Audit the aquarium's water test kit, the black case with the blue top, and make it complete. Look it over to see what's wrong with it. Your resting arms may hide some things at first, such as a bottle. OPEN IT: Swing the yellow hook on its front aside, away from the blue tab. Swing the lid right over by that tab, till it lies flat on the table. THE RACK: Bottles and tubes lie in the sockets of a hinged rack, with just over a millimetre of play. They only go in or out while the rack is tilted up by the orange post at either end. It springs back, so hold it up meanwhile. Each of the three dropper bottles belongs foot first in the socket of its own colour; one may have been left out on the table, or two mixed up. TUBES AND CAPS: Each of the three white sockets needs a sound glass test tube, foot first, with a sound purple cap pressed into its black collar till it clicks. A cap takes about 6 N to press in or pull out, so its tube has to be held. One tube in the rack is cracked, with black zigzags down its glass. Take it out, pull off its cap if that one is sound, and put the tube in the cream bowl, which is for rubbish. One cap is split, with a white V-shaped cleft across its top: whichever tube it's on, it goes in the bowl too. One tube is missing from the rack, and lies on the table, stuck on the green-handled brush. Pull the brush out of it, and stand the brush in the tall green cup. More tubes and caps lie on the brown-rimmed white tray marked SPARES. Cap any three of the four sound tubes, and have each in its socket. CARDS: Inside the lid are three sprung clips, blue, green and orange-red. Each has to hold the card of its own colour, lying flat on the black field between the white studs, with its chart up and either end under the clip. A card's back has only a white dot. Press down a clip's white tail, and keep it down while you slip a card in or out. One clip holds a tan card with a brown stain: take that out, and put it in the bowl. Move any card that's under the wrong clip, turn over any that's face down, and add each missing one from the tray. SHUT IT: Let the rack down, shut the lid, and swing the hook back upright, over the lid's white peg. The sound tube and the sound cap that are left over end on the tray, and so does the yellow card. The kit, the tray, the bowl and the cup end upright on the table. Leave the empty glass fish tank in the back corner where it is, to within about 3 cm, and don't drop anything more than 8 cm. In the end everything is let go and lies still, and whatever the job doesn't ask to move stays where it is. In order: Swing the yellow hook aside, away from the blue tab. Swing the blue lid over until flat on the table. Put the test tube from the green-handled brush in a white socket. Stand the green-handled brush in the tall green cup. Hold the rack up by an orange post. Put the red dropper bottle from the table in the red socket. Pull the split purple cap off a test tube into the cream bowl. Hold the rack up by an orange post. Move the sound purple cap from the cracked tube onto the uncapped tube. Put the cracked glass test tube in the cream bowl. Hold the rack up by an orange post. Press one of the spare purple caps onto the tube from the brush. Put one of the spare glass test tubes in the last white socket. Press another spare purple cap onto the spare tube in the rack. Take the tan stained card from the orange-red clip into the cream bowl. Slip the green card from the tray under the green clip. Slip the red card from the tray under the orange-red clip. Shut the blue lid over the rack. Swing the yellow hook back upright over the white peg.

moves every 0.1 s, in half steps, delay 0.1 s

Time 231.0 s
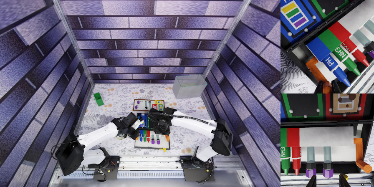C550 R535694327496600500600504492031 L499702326544589508572469438014

R490508603522486500500
R491506588520488501500
R487506588522488500500
R482506592522488500500
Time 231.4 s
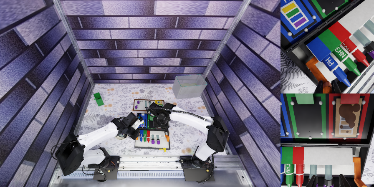C550 R535695338495600505600505495031 L499702326544589508572469438014

R481510607525488499500
R486510589521490499500
R481510589521490498500
R477510594523490498500
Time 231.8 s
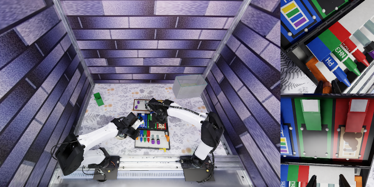C550 R533697349495599511600506497031 L499702326544589508572469438014

R472512607526490498500
R481512589521492498500
R479512588521492498500
R475512593522492496500
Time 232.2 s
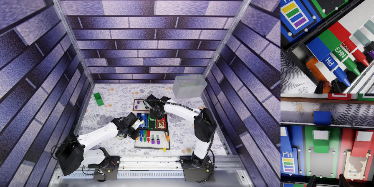C550 R530699359494598517600506500031 L499702326544589508572469438014

R468516607525492495500
R475514588522494496500
R476516587521494495500
R474516590522494493500
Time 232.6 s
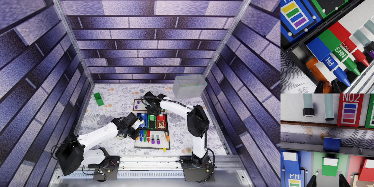C550 R526701370494597523600505502031 L499702326544589508572469438014

R467516600523496494500
R477518585522496493500
R481518571517496493500
R482514565517496493500
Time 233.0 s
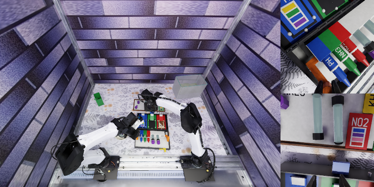C550 R521704380495596528600504504031 L499702326544589508572469438014

R481512564517498493500
R486514558515498492500
R490514551513498493500
R493512544513498493500
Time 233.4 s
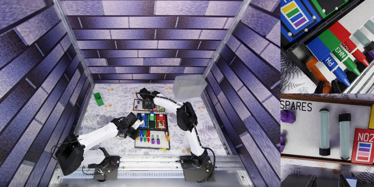C550 R517705388496594533600503505031 L499702326544589508572469438014

R496512538511498492500
R497512537511498492500
R496514538510498494500
R498514535510498494500
